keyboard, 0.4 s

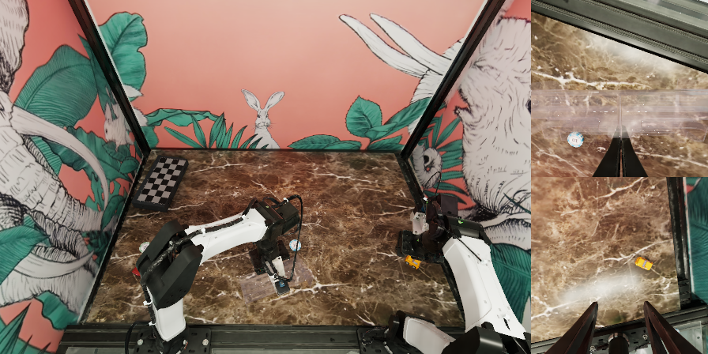R 426 737 333, 7 96 26, 97 -1 -25, 60. L 33 793 290, 14 96 -23, -94 6 -34, 2. Camera 878, 1 77 64, 100 -2 0

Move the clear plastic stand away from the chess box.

R> x1 L> a1 f12 x2
